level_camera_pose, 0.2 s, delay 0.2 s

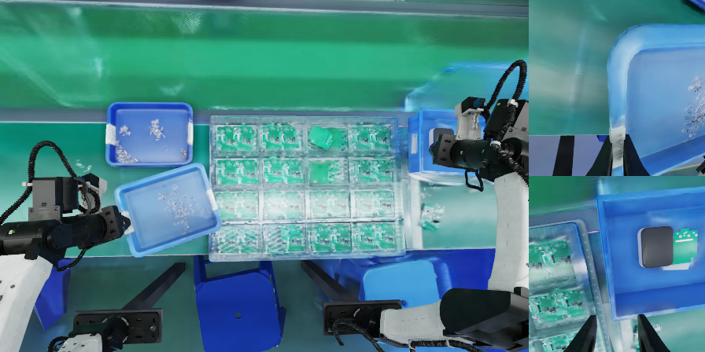R 466 672 132, 12 96 26, 99 -8 -15, 37. L -278 725 -40, 28 96 5, 91 -28 31, 10. Camera 816, 7 99 10, 100 -7 0
R616668283512596526599492485037 L431681240528596505591472531010

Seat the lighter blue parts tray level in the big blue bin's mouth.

R603666280505597523598500478036 L443678242528595512582469548000
